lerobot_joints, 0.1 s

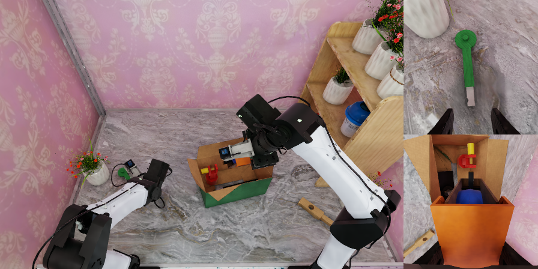R joints 44 100 125 -93 12 -61, 283 -80 306, 39 9 -92, 89 21 40, 62. L joints -19 81 38 -26 -36 -52, 295 307 57, 47 45 -76, 66 -75 -4, 46. Camera -117 69 891, 62 0 -78, 0 -100 0
{"right_j1.pos": 44.3, "right_j2.pos": 100.4, "right_j3.pos": 124.6, "right_j4.pos": -92.5, "right_j5.pos": 12.1, "right_j6.pos": -61.2, "right_grip.pos": 67, "left_j1.pos": -19.0, "left_j2.pos": 81.0, "left_j3.pos": 38.4, "left_j4.pos": -25.5, "left_j5.pos": -35.9, "left_j6.pos": -52.4, "left_grip.pos": 50}

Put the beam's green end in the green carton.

{"right_j1.pos": 44.1, "right_j2.pos": 99.8, "right_j3.pos": 124.7, "right_j4.pos": -89.2, "right_j5.pos": 12.1, "right_j6.pos": -61.9, "right_grip.pos": 60, "left_j1.pos": -19.0, "left_j2.pos": 83.1, "left_j3.pos": 39.5, "left_j4.pos": -24.9, "left_j5.pos": -39.9, "left_j6.pos": -58.1, "left_grip.pos": 50}
